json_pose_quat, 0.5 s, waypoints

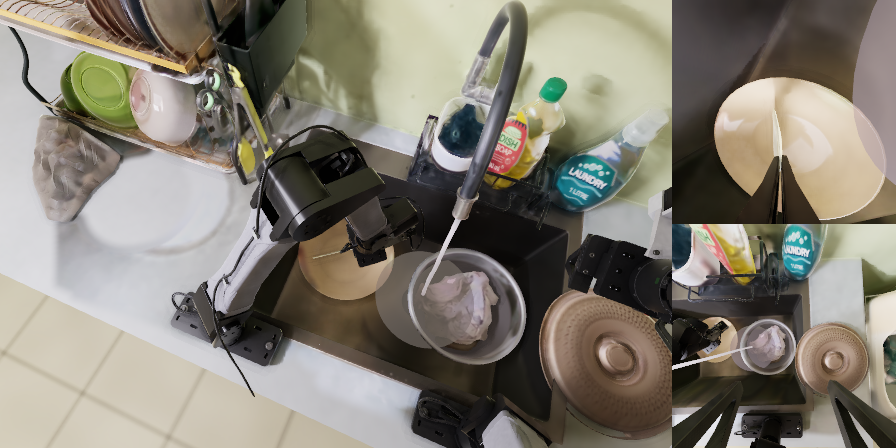R 233 -278 453, 46 0 -89, -1 -100 -1, 92. L 305 61 82, 27 9 -96, -74 -61 -27, 4. Camera -38 4 907, 41 16 -90, 37 -93 1
{"right": {"position": [0.233, -0.278, 0.453], "rotation": [0.002, -0.972, 0.005, -0.235], "gripper": 0.092}, "left": {"position": [0.305, 0.061, 0.082], "rotation": [0.100, -0.892, 0.429, -0.105], "gripper": 0.004}}

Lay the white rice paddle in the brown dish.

{"right": {"rotation": [0.002, -0.972, 0.005, -0.236]}, "left": {"position": [0.311, 0.058, 0.084], "rotation": [0.093, -0.894, 0.422, -0.120], "gripper": 0.000}}
